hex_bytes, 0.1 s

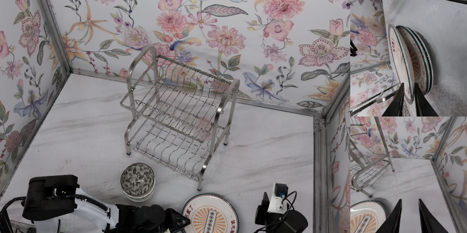R 293 1018 446, 13 38 92, 99 1 -14, 32. L 31 1142 409, 81 53 23, -53 84 -10, 20. Camera 1204, 0 80 59, 100 0 0

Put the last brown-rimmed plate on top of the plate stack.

800800800800800800A6A8057FE7FC8008007F5C87
